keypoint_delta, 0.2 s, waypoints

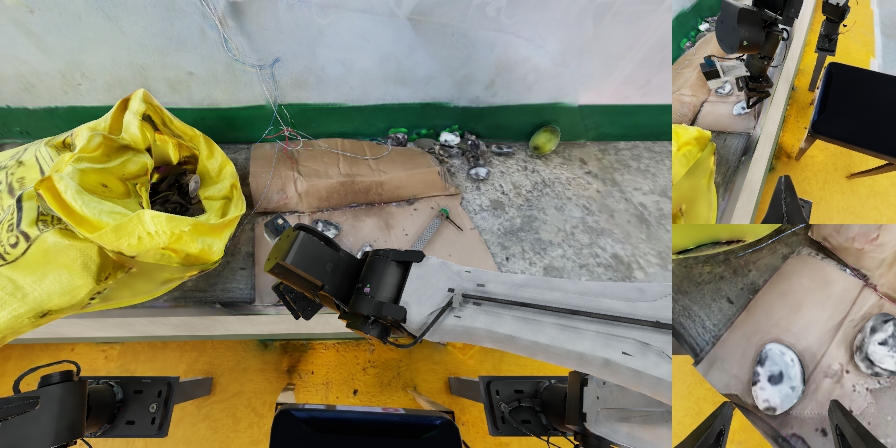R -57 487 133, -43 84 33, 71 9 69, 70. L -240 256 -33, 75 63 21, 27 0 -96, 0. Camera 547, 1 90 43, 100 -1 0

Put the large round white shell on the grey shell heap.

R483516509498501495504502501 L500500500500500500500500500
